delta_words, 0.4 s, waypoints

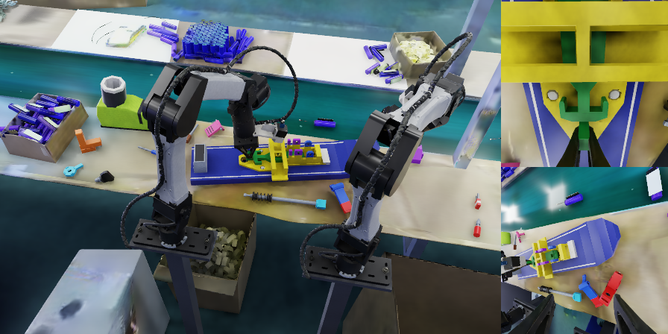R 336 781 812, -34 81 48, 86 48 -18, 64. L -4 917 877, 12 99 0, 5 0 -100, 10. Camera 970, 0 74 67, 100 0 0

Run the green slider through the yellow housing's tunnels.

R right 0 tipaway 0 close 1 L right 14 up 1 away 1 tipaway 0 close 10
